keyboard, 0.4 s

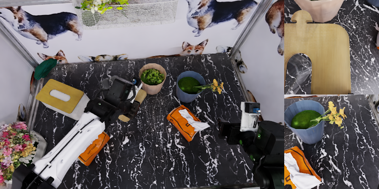R 316 606 211, 0 59 81, 100 0 0, 89. L -48 676 308, 32 84 45, 85 -4 -52, 38. Camera 843, -1 88 47, 100 2 0

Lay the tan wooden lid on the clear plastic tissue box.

L> a25 f7 w39 q15 x38
